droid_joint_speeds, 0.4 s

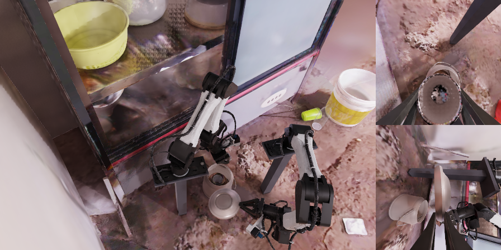R joints 158 168 67 -29 71 41, -135 -2 280, 55 80 -24, 14 20 97, 15. L joints -49 145 30 44 24 33, 118 -11 261, -11 -48 -87, -99 -3 14, 65. Camera -484 321 1423, 57 -15 -81, -25 -97 0

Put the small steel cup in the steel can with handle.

[0.00, 0.00, 0.00, 0.00, 0.00, 0.00, 0.89, 0.11, 0.67, 0.04, 0.61, 0.23, 0.48, 0.37]
